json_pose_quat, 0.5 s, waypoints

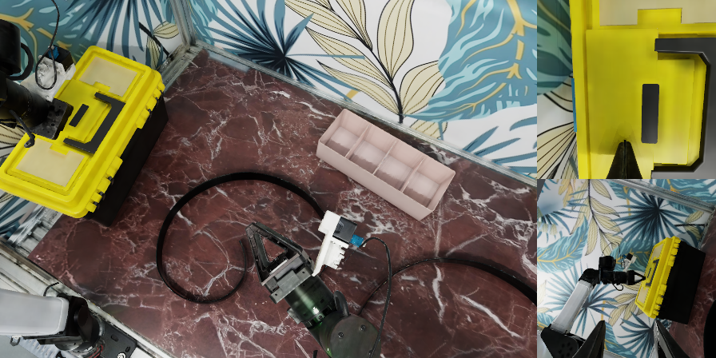R 278 65 267, 36 92 17, 34 4 -94, 41. L 295 508 214, 27 29 -92, 18 -95 -24, 0. Camera 166 -20 748, 36 21 -91, 48 -88 -1
{"right": {"position": [0.278, 0.065, 0.267], "rotation": [0.722, -0.642, 0.021, -0.258], "gripper": 0.041}, "left": {"position": [0.295, 0.508, 0.214], "rotation": [0.135, -0.976, -0.074, -0.151], "gripper": 0.000}}

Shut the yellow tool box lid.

{"right": {"rotation": [0.726, -0.636, 0.020, -0.261], "gripper": 0.042}, "left": {"position": [0.300, 0.517, 0.174], "rotation": [0.123, -0.979, -0.068, -0.148]}}
